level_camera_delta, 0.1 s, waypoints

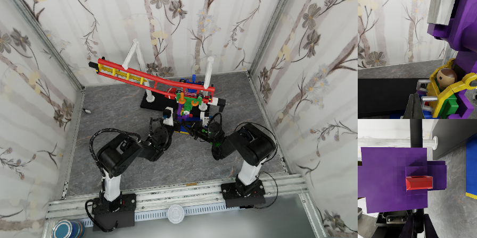R 11 833 460, -82 10 56, 10 99 -3, 14. L -30 804 510, 37 -1 93, 92 -10 -37, 0. Camera 961, -2 86 51, 100 2 0

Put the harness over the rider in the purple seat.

R500500498500499500486 L470491490499504499500
